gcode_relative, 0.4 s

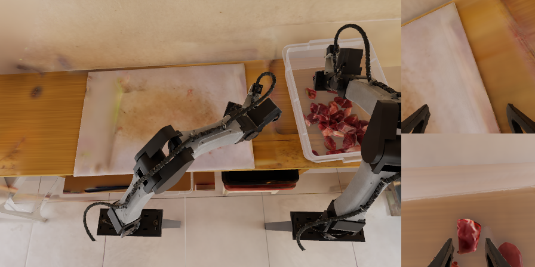R 506 -351 41, 59 1 -81, 1 -100 -1, 39. L 375 -66 51, 66 0 -75, -24 -95 -20, 92. Camera -6 22 872, 34 7 -94, 2 -100 -7

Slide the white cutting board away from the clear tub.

T1 G91 G1 X0.0 Y-0.1 Z11.4 A-0.1 B0.1 C0.1 S39.2
T2 G91 G1 X-0.4 Y0.2 Z-18.6 A-0.1 B0.1 C-0.1 S92.8
